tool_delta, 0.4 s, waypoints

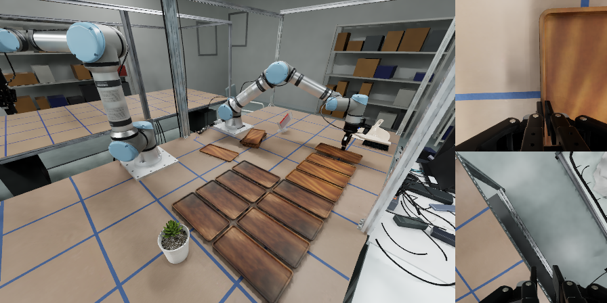R -967 243 790, -1 100 -1, -27 1 96, 22. L 730 549 1001, -1 100 0, -70 -1 -72, 6. Camera 592, 0 50 87, 100 0 0

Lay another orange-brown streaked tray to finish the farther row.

R500500500500500500501 L500500516500500500494
